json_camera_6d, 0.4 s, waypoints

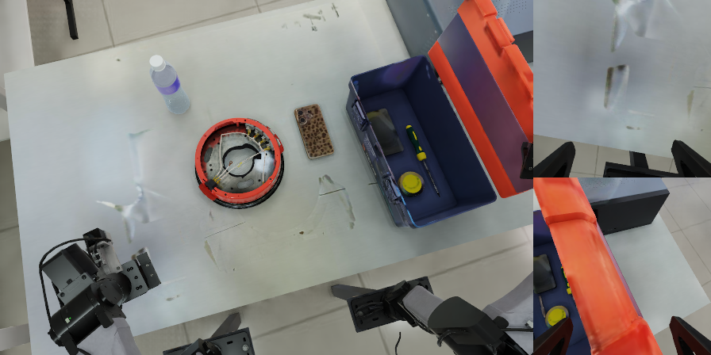R 526 -53 668, 21 -49 85, 98 8 -20, 91. L -285 205 760, -10 3 99, 89 -44 11, 89. Camera 949, 0 -25 -97
{"right": {"position": [0.526, -0.053, 0.668], "rotation": [-0.034, -0.871, -0.491, 0.977, 0.076, -0.202], "gripper": 0.091}, "left": {"position": [-0.285, 0.205, 0.760], "rotation": [-0.436, -0.900, -0.016, 0.894, -0.435, 0.106], "gripper": 0.089}}

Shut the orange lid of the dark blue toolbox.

{"right": {"position": [0.525, -0.060, 0.665], "rotation": [-0.054, -0.857, -0.512, 0.974, 0.068, -0.218], "gripper": 0.092}, "left": {"position": [-0.285, 0.205, 0.760], "rotation": [-0.436, -0.900, -0.018, 0.894, -0.435, 0.106], "gripper": 0.090}}
